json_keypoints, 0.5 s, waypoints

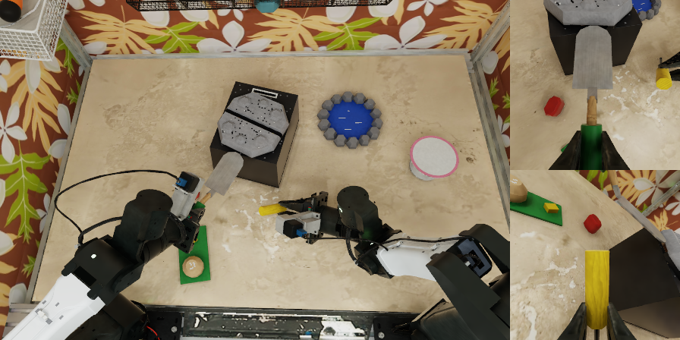R 252 -16 84, 35 86 -36, 80 -8 59, 19. L 225 165 149, 60 -36 -72, -49 -87 3, 20. Camera 3 0 866, 40 6 -91, 3 -100 -5
{"right": {"points": [210.0, -120.2, 127.3, 236.5, -14.9, 72.6, 267.9, -18.0, 95.9]}, "left": {"points": [153.2, 208.5, 234.4, 215.1, 147.7, 149.1, 234.8, 182.5, 148.0]}}

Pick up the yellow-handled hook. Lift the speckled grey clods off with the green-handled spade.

{"right": {"points": [211.0, -119.5, 131.5, 246.8, -13.3, 87.4, 262.4, -15.3, 99.8]}, "left": {"points": [154.1, 208.7, 234.9, 223.3, 157.7, 150.6, 232.9, 175.3, 150.2]}}
